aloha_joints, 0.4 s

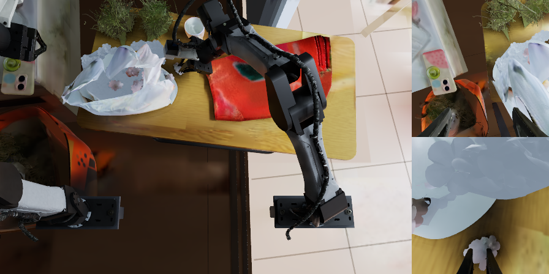R joints 30 144 112 -40 -39 -61, 415 45 14, -9 67 -74, 99 13 -1, 17. L joints 14 92 99 -76 10 24, 349 366 255, 37 -10 -92, -22 -98 1, 70. Camera -2 0 871, 23 -3 -97, 0 -100 3
[0.243, 1.613, 1.730, -1.330, 0.182, 0.426, 0.75, 0.517, 2.505, 1.951, -0.697, -0.678, -1.069, 0.18]

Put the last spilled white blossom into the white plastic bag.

[0.243, 1.613, 1.730, -1.330, 0.182, 0.426, 0.75, 0.506, 2.410, 2.046, -0.896, -0.654, -1.046, 0.14]
